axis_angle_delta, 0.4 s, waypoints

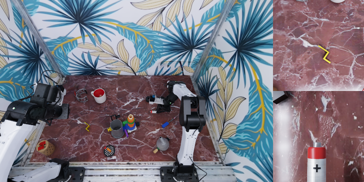R 364 -221 65, -14 49 -86, 98 -6 -20, 17. L 233 271 288, 50 0 -86, 0 -100 0, 23. Camera -109 -65 883, 62 -1 -78, 0 -100 1

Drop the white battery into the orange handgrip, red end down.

right position: -1.3 4.7 6.8; rotation: 0.05 0.60 -0.80 38.5; gripper: 0.3
left position: -0.1 0.0 0.0; rotation: 0.12 0.56 -0.82 0.5; gripper: 2.3
